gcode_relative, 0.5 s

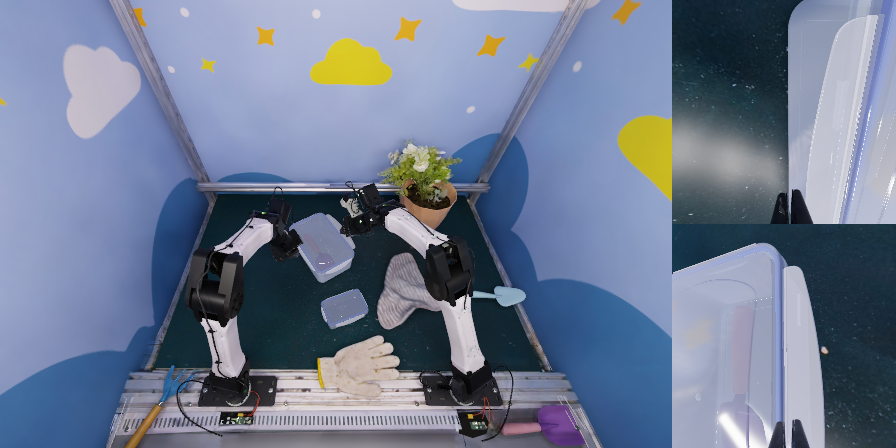R 482 13 102, 27 58 -77, 48 -77 -42, 0. L 400 177 74, 20 -28 -94, 48 -81 34, 0. Camera -124 52 876, 64 -1 -77, 0 -100 1

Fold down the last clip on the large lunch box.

T1 G91 G1 X0.2 Y-1.4 Z-21.9 A0.0 B0.0 C0.1 S0.0
T2 G91 G1 X-0.1 Y-0.1 Z0.2 A-0.1 B-0.2 C0.1 S0.0
